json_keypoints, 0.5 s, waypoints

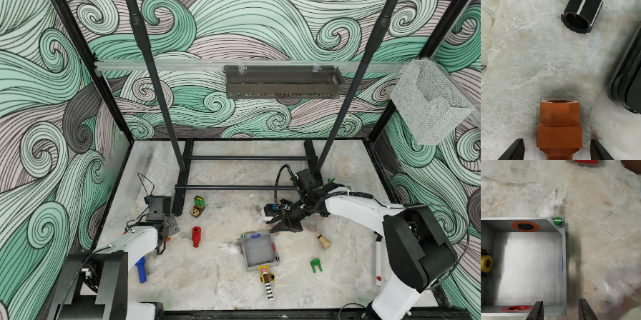R 276 -41 87, -12 69 -71, 98 17 0, 25. L 299 341 30, 44 24 -87, 47 -88 0, 52. Camera -52 74 844, 63 -1 -78, -1 -100 1
{"right": {"points": [290.4, -123.8, 172.9, 253.7, -44.7, 87.3, 298.2, -36.8, 87.5]}, "left": {"points": [246.6, 312.2, 133.9, 315.8, 308.8, 29.5, 282.0, 372.2, 29.8]}}

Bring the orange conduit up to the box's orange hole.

{"right": {"points": [290.8, -122.4, 173.2, 254.0, -43.9, 87.1, 299.0, -36.1, 87.2]}, "left": {"points": [252.5, 316.0, 121.3, 323.3, 310.2, 18.1, 290.5, 374.7, 17.3]}}
